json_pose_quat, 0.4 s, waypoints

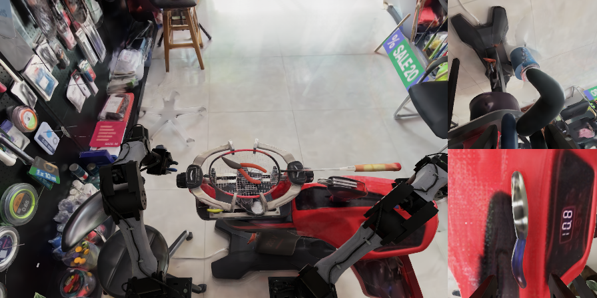R 274 -616 988, -1 -13 -99, -100 2 0, 50. L 454 242 953, 21 -39 -90, 94 -17 30, 45. Camera -90 4 1902, 55 1 -83, -1 -100 -2
{"right": {"position": [0.274, -0.616, 0.988], "rotation": [0.047, 0.699, -0.712, 0.043], "gripper": 0.050}, "left": {"position": [0.454, 0.242, 0.953], "rotation": [0.225, 0.766, 0.601, -0.038], "gripper": 0.045}}

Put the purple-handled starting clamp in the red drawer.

{"right": {"position": [0.276, -0.621, 0.922], "rotation": [0.059, 0.710, -0.699, 0.059], "gripper": 0.044}, "left": {"rotation": [0.224, 0.766, 0.602, -0.038], "gripper": 0.000}}
